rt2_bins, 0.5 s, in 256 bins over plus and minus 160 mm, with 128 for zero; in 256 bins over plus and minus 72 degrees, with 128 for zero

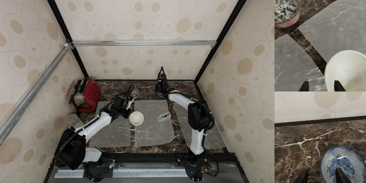R 531 -137 146, 81 -3 -59, -8 -100 -5, 37. L 311 120 125, 51 -41 -76, -61 -79 2, 36. Camera -124 64 881, 63 -1 -77, -1 -100 0

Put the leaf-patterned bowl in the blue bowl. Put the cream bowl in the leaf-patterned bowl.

0 122 231 120 129 137 132 159 128 130 129 128 128 129 159
